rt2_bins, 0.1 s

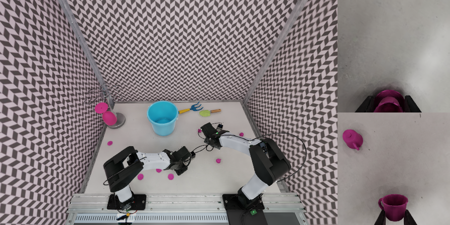R 336 -215 50, 43 -27 -86, -51 -86 1, 22. L 185 2 20, 18 -32 -93, -87 -50 0, 35. Camera -102 65 887, 64 2 -77, 0 -100 -2

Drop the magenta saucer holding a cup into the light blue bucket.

0 128 128 128 128 128 128 213 128 128 129 128 129 128 178
